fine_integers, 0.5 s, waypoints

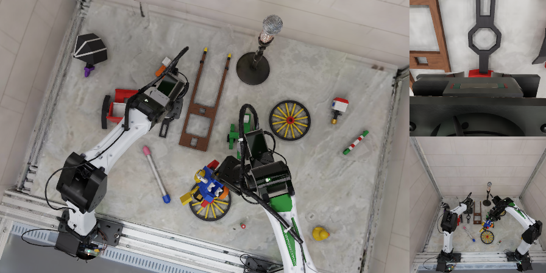R 254 -52 229, -17 51 -84, 29 84 45, 32. L 455 154 62, 32 -4 -95, 0 100 -4, 38. Camera 236 -15 1139, 13 3 -99, 24 -97 0
25447,-5203,22948,-3471,-27789,-7346,3179,45497,15392,6198,-103,28140,-586,3752

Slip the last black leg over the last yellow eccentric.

25372,-5248,22937,-3481,-27773,-7318,1918,45869,16045,4869,-300,28297,-210,3654
